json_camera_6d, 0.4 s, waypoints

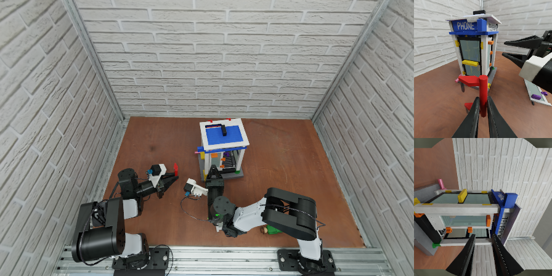R 26 127 810, -2 -81 58, -2 -58 -81, 27. L -134 159 841, 85 -31 42, 51 68 -53, 11. Camera 897, 1 -62 -78
{"right": {"position": [0.026, 0.127, 0.810], "rotation": [-1.000, 0.026, 0.000, -0.015, -0.581, -0.814], "gripper": 0.027}, "left": {"position": [-0.134, 0.159, 0.841], "rotation": [0.123, -0.666, -0.736, 0.507, 0.679, -0.531], "gripper": 0.011}}

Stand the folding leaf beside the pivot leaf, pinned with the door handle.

{"right": {"position": [0.029, 0.123, 0.801], "rotation": [-1.000, -0.002, -0.019, 0.016, -0.578, -0.816], "gripper": 0.028}, "left": {"position": [-0.134, 0.159, 0.840], "rotation": [0.125, -0.669, -0.733, 0.504, 0.679, -0.534], "gripper": 0.000}}
